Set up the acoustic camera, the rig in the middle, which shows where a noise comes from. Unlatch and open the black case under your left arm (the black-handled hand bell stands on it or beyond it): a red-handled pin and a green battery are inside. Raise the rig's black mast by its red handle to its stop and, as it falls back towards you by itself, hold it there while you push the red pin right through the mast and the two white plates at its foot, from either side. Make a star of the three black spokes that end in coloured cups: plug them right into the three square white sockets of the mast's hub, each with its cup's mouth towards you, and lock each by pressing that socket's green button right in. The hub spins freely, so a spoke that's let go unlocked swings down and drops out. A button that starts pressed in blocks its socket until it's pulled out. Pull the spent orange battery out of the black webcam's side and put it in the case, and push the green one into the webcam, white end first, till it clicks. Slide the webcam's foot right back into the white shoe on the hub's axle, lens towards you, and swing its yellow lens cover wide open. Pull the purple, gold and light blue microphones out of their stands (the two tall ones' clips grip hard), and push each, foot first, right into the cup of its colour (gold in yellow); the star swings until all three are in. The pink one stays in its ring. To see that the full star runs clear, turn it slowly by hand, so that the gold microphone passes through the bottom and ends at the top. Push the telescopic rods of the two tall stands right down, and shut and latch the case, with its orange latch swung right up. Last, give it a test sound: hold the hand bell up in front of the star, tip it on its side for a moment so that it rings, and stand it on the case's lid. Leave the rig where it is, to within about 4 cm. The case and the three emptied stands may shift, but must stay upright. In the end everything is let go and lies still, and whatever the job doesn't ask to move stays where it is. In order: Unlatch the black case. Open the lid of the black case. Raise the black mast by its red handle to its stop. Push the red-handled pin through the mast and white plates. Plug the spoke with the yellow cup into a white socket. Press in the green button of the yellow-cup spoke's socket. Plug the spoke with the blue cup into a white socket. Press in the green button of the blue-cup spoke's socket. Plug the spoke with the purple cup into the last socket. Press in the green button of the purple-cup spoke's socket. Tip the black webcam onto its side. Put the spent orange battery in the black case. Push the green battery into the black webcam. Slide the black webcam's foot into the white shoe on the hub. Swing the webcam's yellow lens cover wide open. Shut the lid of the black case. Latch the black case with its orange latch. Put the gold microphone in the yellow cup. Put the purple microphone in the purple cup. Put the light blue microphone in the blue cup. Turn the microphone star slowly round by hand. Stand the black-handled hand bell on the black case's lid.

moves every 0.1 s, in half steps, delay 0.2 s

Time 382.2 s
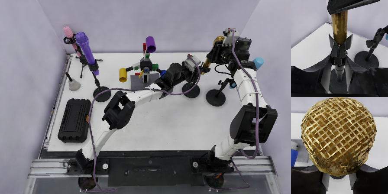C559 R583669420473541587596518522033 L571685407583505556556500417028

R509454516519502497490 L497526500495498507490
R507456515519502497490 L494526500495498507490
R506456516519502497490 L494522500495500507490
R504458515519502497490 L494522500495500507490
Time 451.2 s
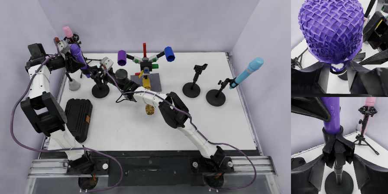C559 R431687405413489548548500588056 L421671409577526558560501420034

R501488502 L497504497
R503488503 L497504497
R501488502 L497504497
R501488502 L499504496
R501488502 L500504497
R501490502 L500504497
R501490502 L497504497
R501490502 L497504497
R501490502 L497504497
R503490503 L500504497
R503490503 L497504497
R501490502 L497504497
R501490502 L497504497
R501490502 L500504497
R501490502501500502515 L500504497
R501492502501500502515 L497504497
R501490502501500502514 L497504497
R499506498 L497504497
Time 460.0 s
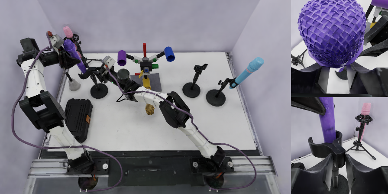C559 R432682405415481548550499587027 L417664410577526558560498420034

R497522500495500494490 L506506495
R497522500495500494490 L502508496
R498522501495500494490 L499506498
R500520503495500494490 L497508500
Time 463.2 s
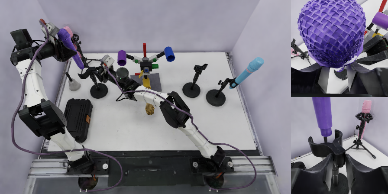C559 R432682406414485549550499587027 L417649408566529570574494433034

R503488497 L501480504508500504490
R503488497 L500492503
R503488497 L500500503
R503490497 L500504500
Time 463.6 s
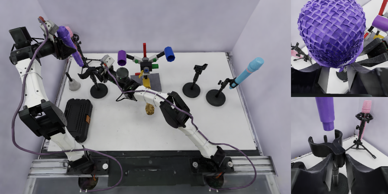C559 R432682406414485549550499587027 L417645409565527571574499432034

R503488497 L500506500
R503488497 L502508499
R503490497 L502508499
R503488497 L502508499
R503488497 L500508500
R503488497 L499506498
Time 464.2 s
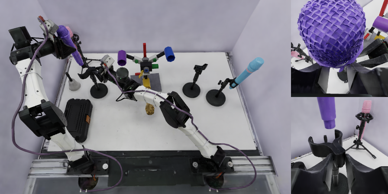C559 R432682406414485549550499587027 L417645409565527571574499432034

R503488497 L499504498
R503488497
R503488497
R502490496
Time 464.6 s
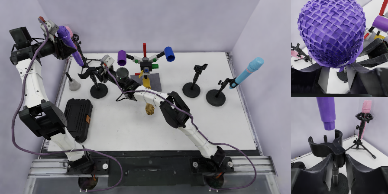C559 R432682406414485549550499587027 L417646409565527571574498432034

R502490496
R503488497500500500540
R503488497500500500540
R504488499500500500540
R500438497512498514528
R497384497523498528524
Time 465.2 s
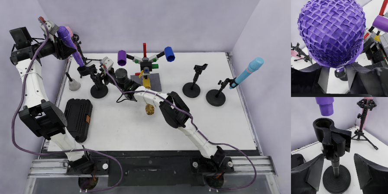C559 R432696406414502550550502586066 L417646409565527571574498432034

R495364497527498532516
R496364498527498532500
R497366500527498532500
R497372500526498531500
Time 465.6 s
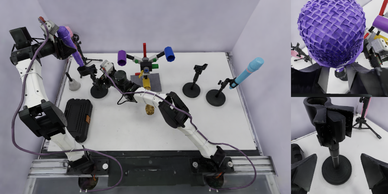C559 R433699405414504550551502586090 L417646409565527571574498432034

R497382500523498528500
R510412481519504523500
R523452465513512515500
R534496445504518507500
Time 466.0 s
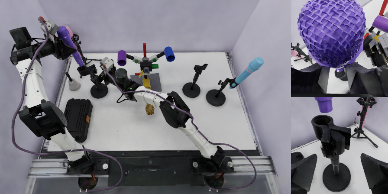C559 R432686406414492550550500586090 L417646409565527571574498432034

R537526435498524501500
R533530428496524498500 L521490482508506506490
R534524429495524497500 L544480463519510513490
R534516448496522498500 L552474456524512516490
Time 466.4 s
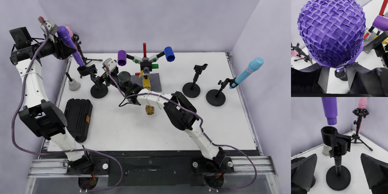C559 R438682396418489556557500582090 L418646409565527571574498432034

R539488462496516498500 L560462457535516520490
R539470469496510498500 L555456466539516522490
R542466470492504494500 L551468470538516523490
R531488474491502492500 L537480485528514518490
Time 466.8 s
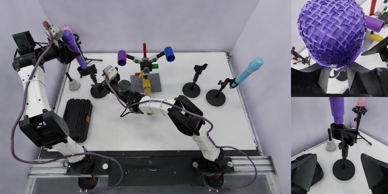C559 R442675387422489561562501579090 L427642400568524570570510429034

R527500470487496488500 L537480485530514517490
R527518467483494483500 L540482482530514517490
R530528461478490480500 L549484474531516518490
R521538469479492481500 L541480481529514515490
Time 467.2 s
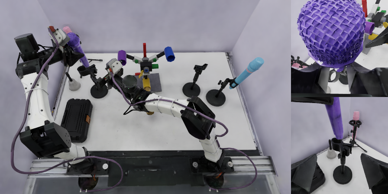C559 R448660384423485561562501579090 L433639395570521568565523427034

R533532477476484481500 L539478481531514518490
R547540487472480479500 L539486481531514518490
R559550492467474476500 L544494478532514520490
R575554505462472474500 L552496475535516520490
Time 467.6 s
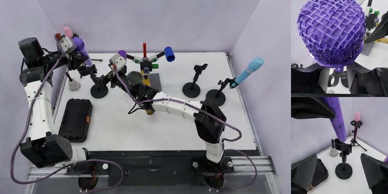C559 R453651378419489557557503582090 L440636389573518566558536427034

R580558511461468475500 L552492475539516522490
R569572507460466474500 L544492481538514523490
R566578504458464472500 L541494484538514523490
R564576501457460474500 L541500486538512523490
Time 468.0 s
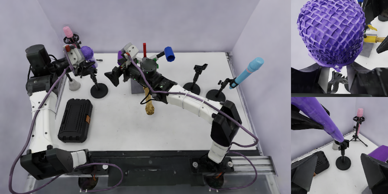C559 R468645381413497549549507587090 L449636381578515561547551428034

R560560497459462477500 L538506489535510520490
R563548510459460480500 L542506485538512523490
R564546517458458481500 L545502483541512523490
R550552516462462483500 L538502489537510522490
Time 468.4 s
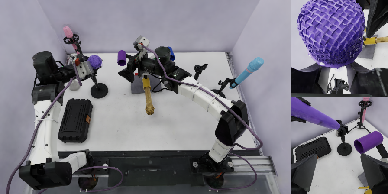C559 R480648384408511536538515591090 L457636375581513557536565433034

R521592534463466481500 L535508492535508520490
R496636548458468478500 L530512495534508518490
R484636543462476480500 L518514506526504515490
R483634551463478481500 L521514503526504515490
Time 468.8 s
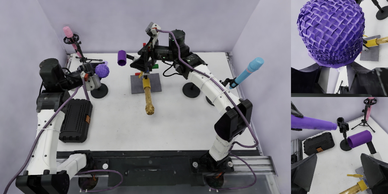C559 R488644390404515523526520594090 L464637369585512552525577442034

R496608535471484485500 L512506511520502512490
R496574527479488491500 L527524498528506518490
R499572514482492491500 L538536489537512522490
R495568507482492491500 L549556480543516526490
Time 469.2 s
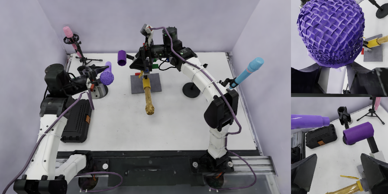C559 R486653395403521515520527594090 L467639367586512550518584448034

R495566510484494493500 L547556478549516527490
R495566510484496493500 L530536495541508520490
R495568512484496493500 L527530504540506519490
R495566512484498493500 L525526511538506517490
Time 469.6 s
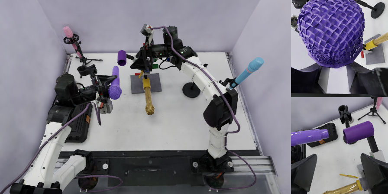C559 R486653394403521513518527594090 L475649359590514542503592461034

R496556511486498493500 L526532509535508517490
R500536506490500495500 L520528512530506514490
R503512500 L511512525523502509490
R502496496 L504502533518498506490
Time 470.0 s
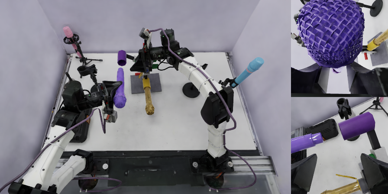C559 R485661396404526510518534592090 L478655358591516539495596473034

R502494496 L503498537514498504490
R502494496 L502506543508498504490
R502494496 L501508544505498503490
R502494496 L501506541
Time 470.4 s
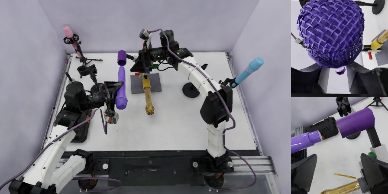C559 R485662396404526510518534592090 L479655360591515539493598479034

R502494496 L499502540507498502490
R502492499 L501498533506500500490
R500490497 L502494527506500500490
R502488499 L501494523
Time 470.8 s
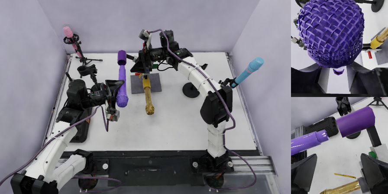C559 R485663396404526510519535592090 L479657363590516539492597479034

R502488499 L501492520506500500490
R502488499 L501492520506500500490
R502490499 L501492520
R502490499 L501492517
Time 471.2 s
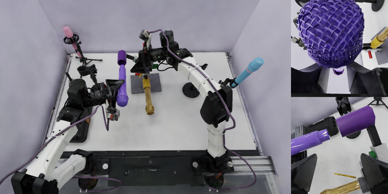C559 R486662396404526510519534592090 L479657363590516540492597479034

R500494500 L501488510507500499490
L501482502507502499490
L502484499
L502492499
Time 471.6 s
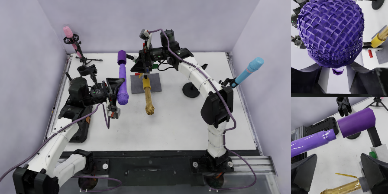C559 R486661396404526510518534592090 L479657366590516540491598481034

hold
L500506500
L500508500
L500508500
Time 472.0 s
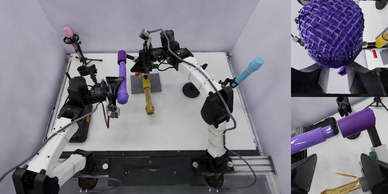C559 R486661396404526510518534592090 L479655366591515540492598483034

L500508500
L500508500
L500506500
L500506500
L500506500
L500506500
L498510504
L496514508
L495516512
L493518514
L493516514
L496510508
L500508503
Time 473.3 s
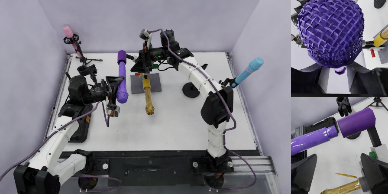C559 R486661396404526510518534592090 L478657368590516540491598481034

L502508499
L500506497
L500508497
L500508497
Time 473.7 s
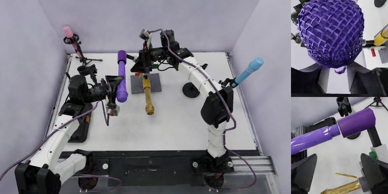C559 R486661396404526510518534592090 L478657368590515540492598482034

L500508500
L500502500
hold
hold
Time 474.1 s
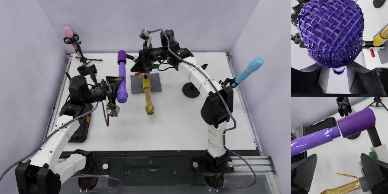C559 R486661396404526510518534592090 L478658368591515539491598482034

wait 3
L498500504
L498500510
L497500515
L498500520
